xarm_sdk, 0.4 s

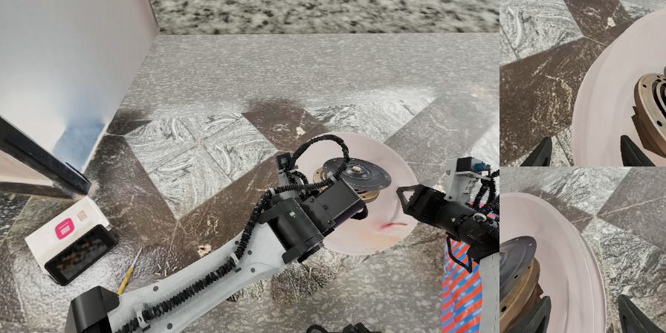R 306 -391 201, 73 4 -69, -22 -93 -29, 62. L 309 -112 193, 65 -9 -76, 14 -96 23, 63. Camera 96 -11 698, 51 -1 -86, -1 -100 0
right.set_servo_cartesian([305.6, -390.6, 200.8, -157.1, -41.9, -28.9])
right.set_gripper_position(563)
left.set_servo_cartesian([308.7, -112.3, 192.9, 162.9, -37.8, 19.0])
left.set_gripper_position(571)

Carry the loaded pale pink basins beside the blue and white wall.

right.set_servo_cartesian([306.9, -392.8, 197.8, -157.6, -42.4, -29.2])
right.set_gripper_position(561)
left.set_servo_cartesian([319.0, -111.6, 199.1, 160.1, -39.5, 22.2])
left.set_gripper_position(579)
